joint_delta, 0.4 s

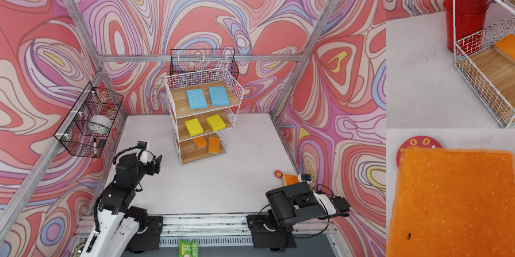R joints -82 65 23 -36 -42 -70, 135 -458 54, 69 -7 -72, -13 -99 -2, 57. L joints -14 30 38 -33 0 0, 238 245 252, 88 -21 -42, -24 -97 0, 90. Camera -132 57 884, 64 -1 -77, -1 -100 0

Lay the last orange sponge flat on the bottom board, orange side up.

R495500506500492488459 L500500500500500500501
